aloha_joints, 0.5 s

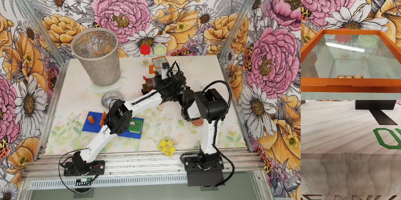R joints 11 118 35 67 -2 0, 452 -211 49, 94 22 -28, 22 -97 -1, 85. L joints -55 147 130 -14 -65 -29, 480 -110 173, 95 23 -21, 23 -97 1, 50. Camera -155 -19 937, 51 -2 -86, -4 -100 0
[-0.953, 2.574, 2.266, -0.237, -1.134, -0.500, 0.53, 0.199, 2.065, 0.603, 1.170, -0.038, 0.005, 0.89]

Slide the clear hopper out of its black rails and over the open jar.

[-0.942, 2.584, 2.293, -0.264, -1.145, -0.508, 0.41, 0.198, 2.058, 0.592, 1.167, -0.067, 0.007, 0.78]
